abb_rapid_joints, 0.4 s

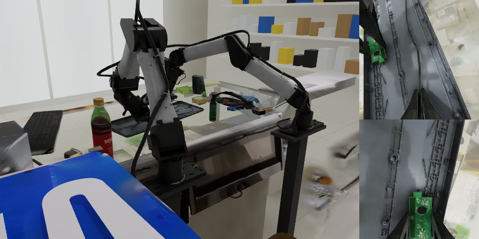R joints 30 149 133 -54 -11 -78, 486 14 27, 20 35 -91, 90 29 31, 27. L joints -12 117 68 -16 41 84, 403 111 28, 18 -70 -69, -93 11 -36, 3. Camera -574 734 425, 74 -59 -33, -62 -78 0
T_ROB_R: MoveAbsJ [30.4,148.6,132.9,-53.6,-11.1,-77.7], vmax, fine, tool0;
T_ROB_R: g_MoveTo 27.4;
T_ROB_L: MoveAbsJ [-11.8,117.5,68.2,-15.7,41.0,83.6], vmax, fine, tool0;
T_ROB_L: g_MoveTo 2.9;

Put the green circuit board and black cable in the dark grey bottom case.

T_ROB_R: MoveAbsJ [30.4,148.3,132.3,-53.0,-11.4,-77.8], vmax, fine, tool0;
T_ROB_R: g_MoveTo 24.2;
T_ROB_L: MoveAbsJ [-11.7,117.7,68.4,-16.2,40.7,83.6], vmax, fine, tool0;
T_ROB_L: g_MoveTo 0.0;
